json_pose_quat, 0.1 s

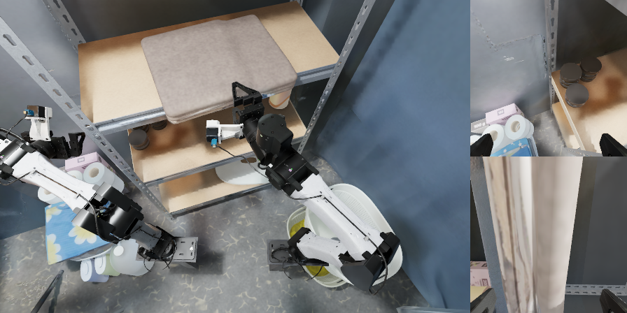R 318 -3 1043, 90 44 -2, 1 1 100, 93. L 275 508 917, 83 2 -55, 0 -100 -3, 95. Camera -123 -11 1549, 47 1 -88, 3 -100 0
{"right": {"position": [0.318, -0.003, 1.043], "rotation": [0.371, 0.376, 0.605, 0.595], "gripper": 0.093}, "left": {"position": [0.275, 0.508, 0.917], "rotation": [0.014, -0.881, 0.008, -0.473], "gripper": 0.095}}

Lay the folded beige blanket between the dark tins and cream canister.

{"right": {"position": [0.323, -0.002, 1.039], "rotation": [0.376, 0.382, 0.602, 0.592], "gripper": 0.094}}
